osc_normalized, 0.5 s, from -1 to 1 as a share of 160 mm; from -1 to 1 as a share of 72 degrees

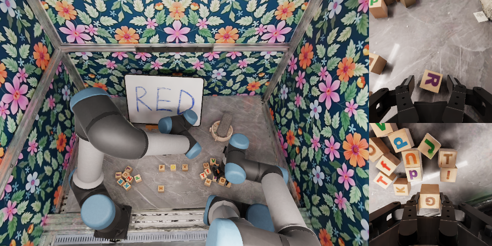R 198 -199 80, -25 10 -96, -35 -94 0, 28. L 382 112 28, -20 49 -85, 92 38 0, 53. Camera -152 -16 1115, 55 1 -84, 5 -100 2

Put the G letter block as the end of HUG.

[-0.038, 0.275, 0.084, -0.095, -0.042, -0.413, 1.00, -0.104, 0.242, 0.453, -0.060, -0.023, 0.000, -0.26]
